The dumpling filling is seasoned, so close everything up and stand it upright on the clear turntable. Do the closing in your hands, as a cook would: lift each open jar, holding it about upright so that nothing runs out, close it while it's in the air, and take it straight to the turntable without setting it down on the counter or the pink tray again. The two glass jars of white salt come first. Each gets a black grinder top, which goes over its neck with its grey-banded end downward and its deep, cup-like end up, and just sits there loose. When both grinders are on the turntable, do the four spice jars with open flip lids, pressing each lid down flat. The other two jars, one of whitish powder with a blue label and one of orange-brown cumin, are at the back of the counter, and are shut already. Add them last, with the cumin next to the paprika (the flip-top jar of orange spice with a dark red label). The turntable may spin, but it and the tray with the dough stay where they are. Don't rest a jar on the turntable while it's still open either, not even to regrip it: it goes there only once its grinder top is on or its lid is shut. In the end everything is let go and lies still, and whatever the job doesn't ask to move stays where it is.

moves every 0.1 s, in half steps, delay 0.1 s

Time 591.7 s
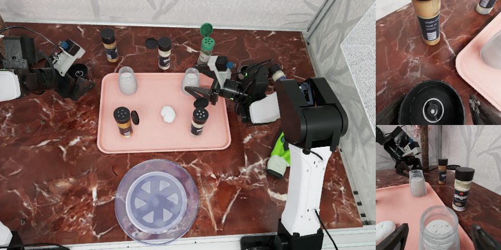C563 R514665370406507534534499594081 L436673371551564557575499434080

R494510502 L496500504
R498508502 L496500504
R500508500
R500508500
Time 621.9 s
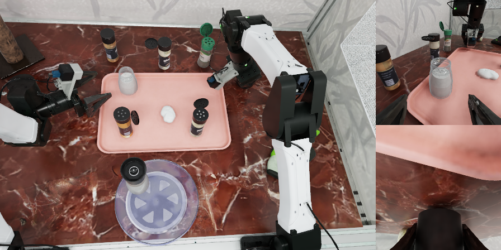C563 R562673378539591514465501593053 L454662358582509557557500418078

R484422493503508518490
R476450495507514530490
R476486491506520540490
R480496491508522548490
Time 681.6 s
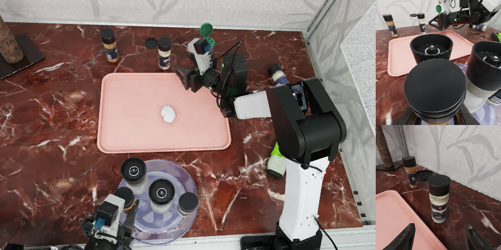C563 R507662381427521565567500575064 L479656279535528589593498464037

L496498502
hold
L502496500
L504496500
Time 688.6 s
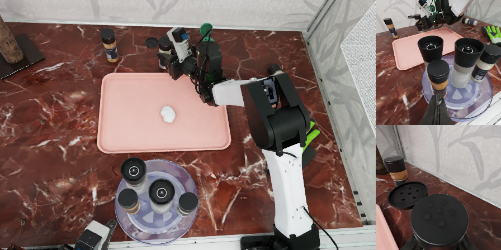C563 R493666395427521565567500575037 L474647265538535586591503458000

R500502500 L563450533471500517500
R500504500498500498490 L568456543471504519500
R500504500 L553472531479508513500
R500474502502500500490 L551470532482514507500
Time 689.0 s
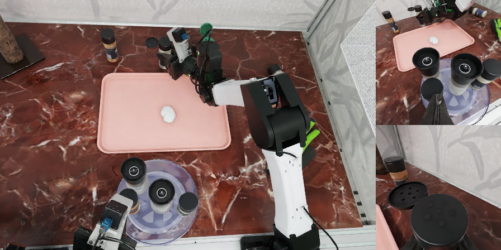C563 R493666395427521565567500575037 L481640272529549582593506464000

R498444502504500502490 L548470540484518503500
R498430502506500502490 L546462546484514499500
R496402498506496502490 L542456554486520491500
R494374496508494502490 L539454558489526487500
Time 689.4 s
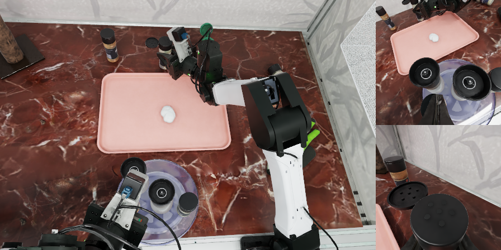C563 R493666394427523565567501575037 L484639279526559576591511461000

R492374496510494504490 L534458552493526488500
R489384469512484505490 L528462543499530484500
R485408441510476502490 L522468535503536482500
R484430413506468500490 L512468541505534480500
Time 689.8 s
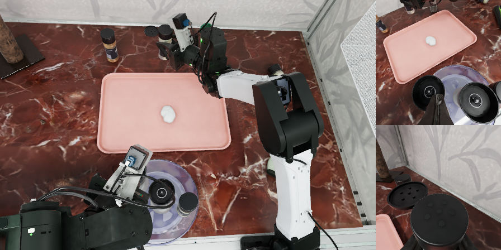C563 R492653393425521563565500576037 L484637288532564570588507453000

R486448419504470498490 L514462533507530480500
R484454415506466498490 L519456529513532477500
R486456411508464500490 L513458529517534475500
R487460397506462500490 L500456536519534471500
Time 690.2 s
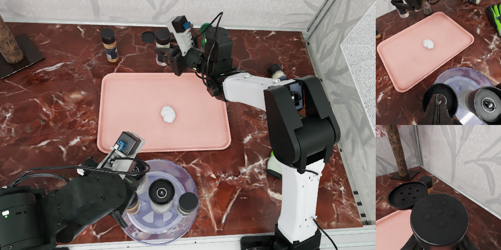C563 R491649382418522553554501584037 L481638293541563565583504444000

R488460413508466502490 L509448530519530471500
R488458411508466502490 L515442531523532471500
R488462407508464502490 L515444529527532471500
R491466395506462502490 L504448536529530471500
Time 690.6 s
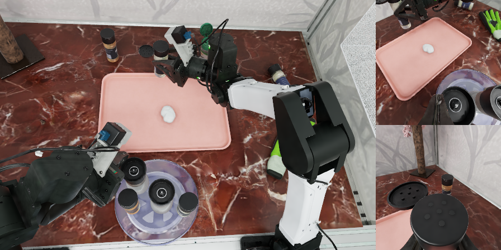C563 R490647370411522540541501591037 L477638298551559563578500437000

R492466414506466502490 L509444526529526473500
R492468412506466502490 L512444533529524475500
R494470406504466502490 L512450539531522477500
R495476392502464502490 L502458552531516479500
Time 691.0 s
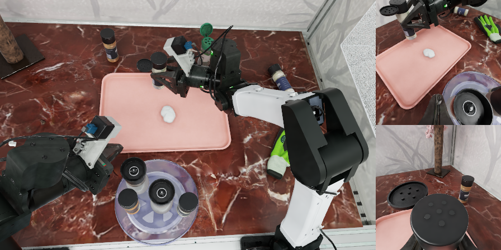C563 R489645358406522527528501596037 L474638302559553561573498432000

R494476410504470502490 L506460542529514481500
R494474420504472502490 L516456537527512483500
R497478428504474502490 L524452533527510485500
R499480430502476502490 L522452535525506487500
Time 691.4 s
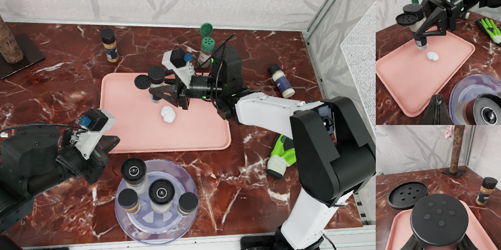C563 R487644346404522515516502599037 L472640307561550561571498430000

R499480434502478502490 L518456535523502487500
R499482444502482502490 L514454533523500487500
R500482452502484502490 L513452531523500487500
R502484458502486502490 L511452529521500487500
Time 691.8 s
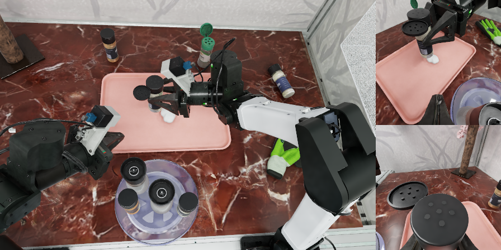C563 R487644339403522507508502600037 L474641310562549561571498430000

R502482462504488502490 L511456527519500489500
R500482464504488502490 L511460525516498491500
R498480464504488502490 L513462525514498491500
R498480464504490502490 L515460525514498491500
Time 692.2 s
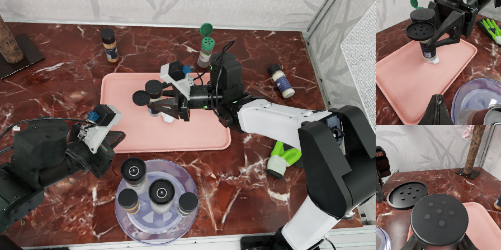C563 R486643335403522504505502600037 L474643311562550561571498430000

R501482470502492502490 L515456525517500489500
R503484474502492502490 L513448523519500487500
R503484482502494502490 L513440523521500487500
R503486482502494502490 L513440523521500487500
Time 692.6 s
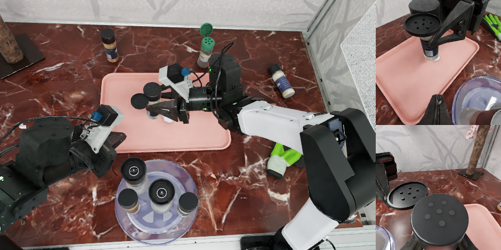C563 R486643333402522503503502600037 L474645311560552560571498430000

R503484482502494502490 L513440523521500487500
R503484482502494502490 L513440523521500487500
R503486486502494502490 L513442521519500487500
R502492490 L511452517517500489500
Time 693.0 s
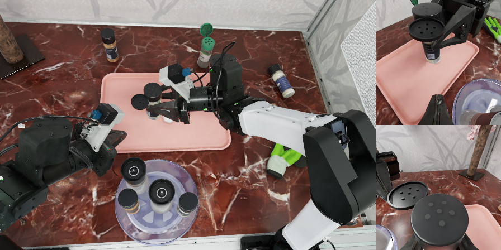C563 R486641332402521502502501600037 L475643312561549562571499430000

R500500494 L508468510512500493500
R500504498 L504482504506500496500
L500492502
hold
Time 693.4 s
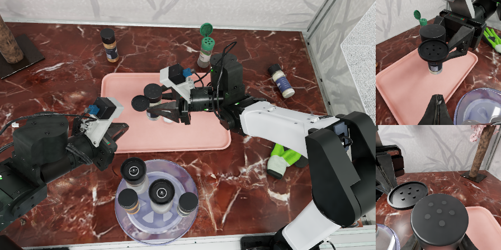C563 R486641331402521500500501600037 L476638314563543564571500430000

hold
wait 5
L515488521502498498500
R500500500 L530474541506498496500
L530476543506498496500
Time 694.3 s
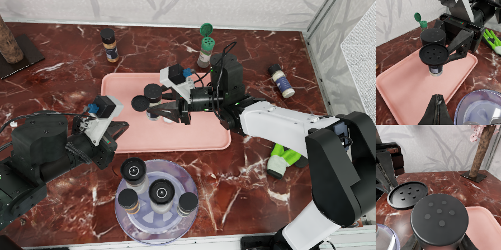C563 R486641331402521500500501600037 L477636315563542565572500430000

L534492544502498500500
L538506540498500502500
L527494525494502504500
L510478504492502504500
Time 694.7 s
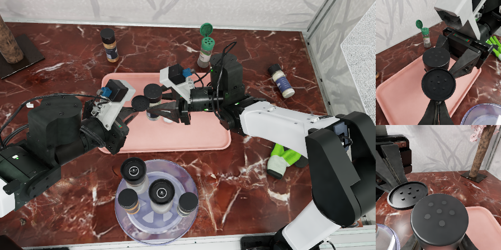C563 R486641331402521500500501600037 L482634322563542566572501430000

L498458492494500504500
L496452490496500502500
L500466496494500504500
L506484502492500504500
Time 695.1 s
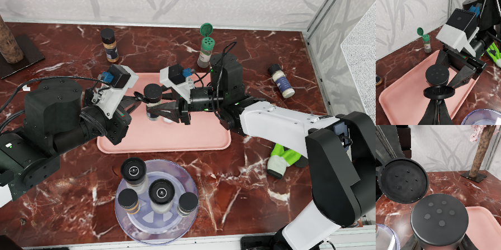C563 R486641331402521500500501600037 L483625324563540566572501430000

L512494509492500506500
L517500515492500504500
L525504523494500502500
L529502529496500500500
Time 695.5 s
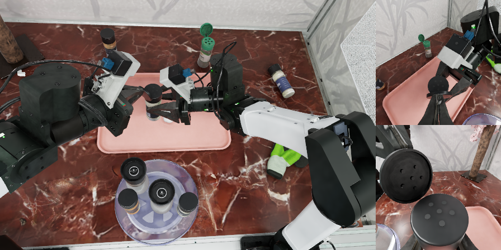C563 R486641331402521500500501600037 L485619326564540566572501430000

L531510531
L531516531
L523536525
L519552519496500502500
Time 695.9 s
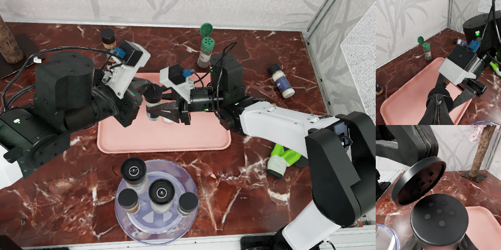C563 R486641331402521500500501600037 L489619330564541566571501430000

L512564511
L508580504494500504500
L502576498490500506500
L502558496490500508500
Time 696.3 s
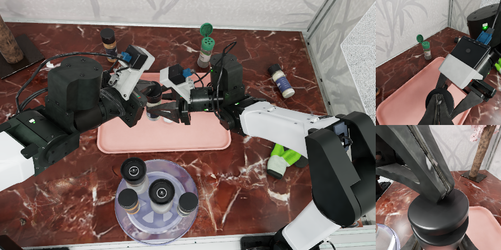C563 R486641331402521500500501600037 L490624332564540566572501430000

L491520484490500506500
R498496500 L479492473490502506500
R498496498 L474478467492502506500
R507498480502496500490 L475478469494502504500
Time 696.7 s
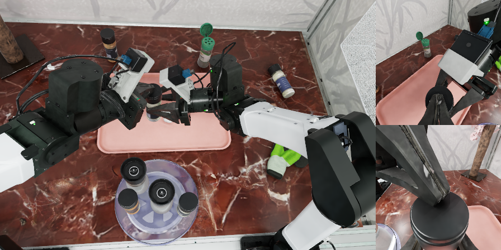C563 R486641331402521500500502600037 L489624331563542565572501430000

R514502461502492500490 L483488475
R523504435500488500490 L485498475494504504500
R526506417500484500490 L487498473492506504500
R528508409498482500490 L487486471494508502500
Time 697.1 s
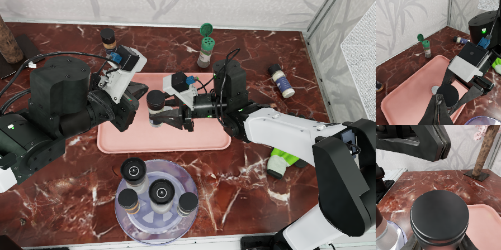C563 R489641325402522498498501600037 L487619327563542565571501430000

R528508407500482502490 L490488467498518498500
R528510405502484502490 L492502466500526496500
R528510407504484502490 L494518464500534498500
R512524424506488502490 L503548470500538500500
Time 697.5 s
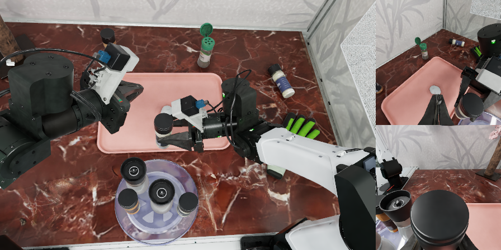C563 R493642311403522492492501600037 L485614323568539562567500426000

R499536446508492504490 L511562480500540500500
R492540466506496502490 L515560487500534500500
R487540485 L514554493500528500500
R484536501 L512546493500524500500
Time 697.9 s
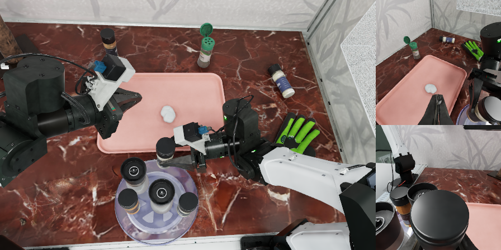C563 R494647300403521487486497599037 L484620322576539552556500417000

R484538503498502500490 L508542494498520500500
R486536503 L506542496498516502500
R490526504 L504540494496512502500
R494522502 L502540494496508502500
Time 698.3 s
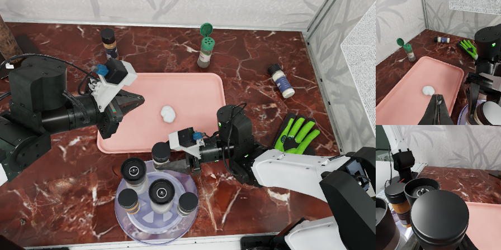C563 R492651300403520487486496599037 L486622322580537547550501413000

R496524498494500498490 L500540496494506504500
R498530496492500496490 L498540500494504504500
R498534494490498494490 L496542502492504504500
R498532492490498494490 L496540500492504504500
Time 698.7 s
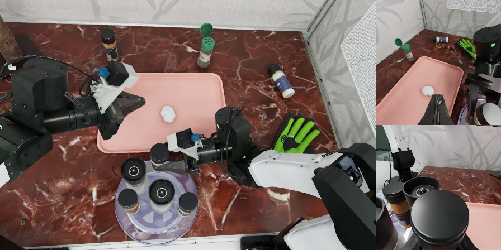C563 R491652299403520486485496599037 L486623322581537546549502413000

R498528494492500496490 L498538498492504504500
R500524496492500496490 L500536496494504504500
R500522498492500496490 L500536496494504504500
R500520500494500496490 L500536496494504504500
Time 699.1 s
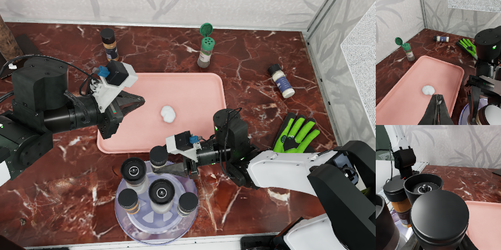C563 R491653298403520485484497599037 L486623322581538546549502413000

R500520500494502496490 L500536496492504504500
R500518500494502496490 L498532496492504502500
R500516500494500496490 L498518496
R502510502 L498506498
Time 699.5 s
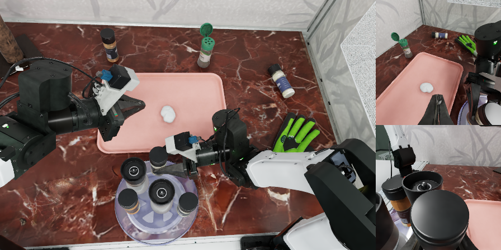C563 R491655298403521485485499599037 L485628322581540543547500412000

R502506502
hold
hold
hold
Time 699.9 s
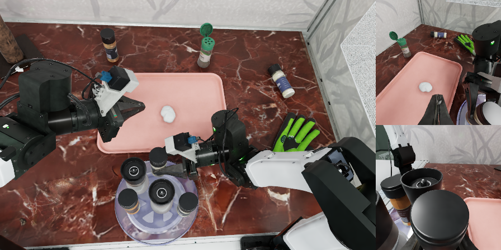C563 R491656298404522485485500599037 L485628321581540542547499412000

hold
hold
R498496500
R498496500
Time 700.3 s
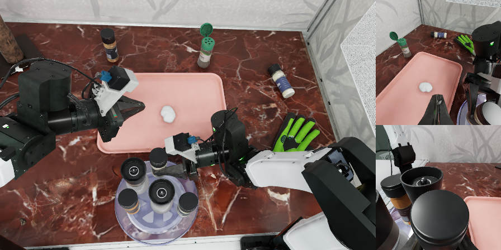C563 R491656298404522485485502599037 L485628322581540542547499412000

R498494502
R496500508508494506490
R493506512512488509490
R498526504506490504490
R502536496500496500490
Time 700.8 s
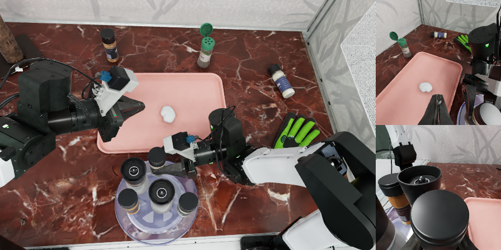C563 R490658299404522482482500598037 L485628322581540542547499412000

R504530490
R504524490498500500490
R506510490498500500515
R504498492498500500515
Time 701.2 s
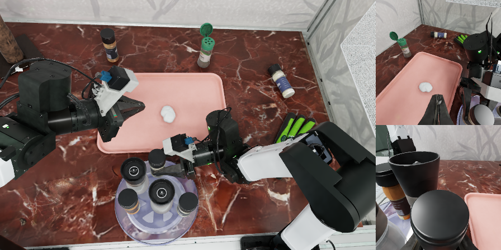C563 R490662299404522481481501598037 L485628322581540542547499412000

R506502490498500500514
R506506490
R522498491494504498500
R536492494492508496500
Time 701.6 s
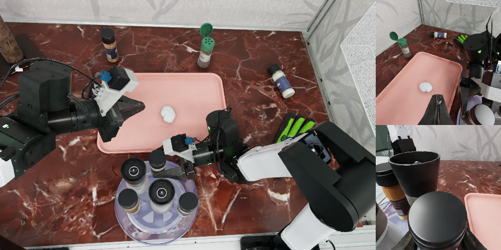C563 R490662299404522481481501598051 L485628322581540542547499412000

R562476495492514496500
R578460498494520498500
R582462512496524498500
R575474526496526496500
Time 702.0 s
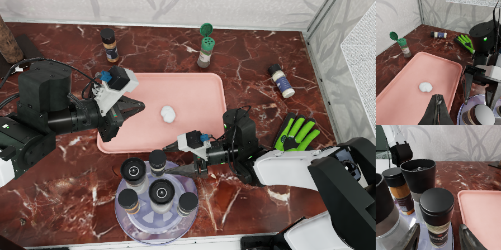C563 R499656301403521490490500600051 L485628322581540542547499412000

R564486535494526496500
R552498544492528496500
R541500556496528496500
R535500570498530496500
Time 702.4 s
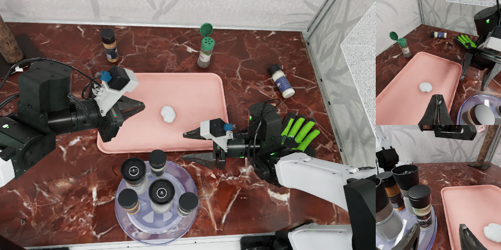C563 R509652309402521505505499600051 L485628322581540542547499412000

R525498563498526498500
R529500571498530496500
R532504576496532496500
R540502590498538496500
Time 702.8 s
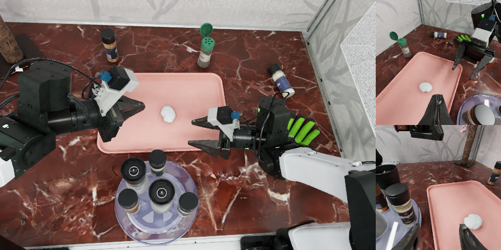C563 R513651319404522517517498599051 L485628322581540542547499412000

R534502578498532498500
R536504576498532498508
R538502578498532498508
R546502590498536496505
